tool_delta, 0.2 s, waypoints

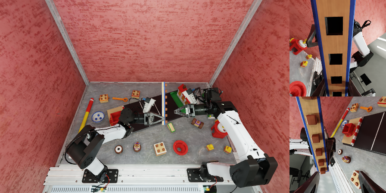R 183 594 378, -91 38 14, 39 75 53, 65. L 100 603 340, 98 -18 -10, -21 -81 -54, 31. Camera 886, 1 78 63, 100 -1 0

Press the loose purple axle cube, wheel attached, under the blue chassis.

R511479495515506501499 L500501501500500500469
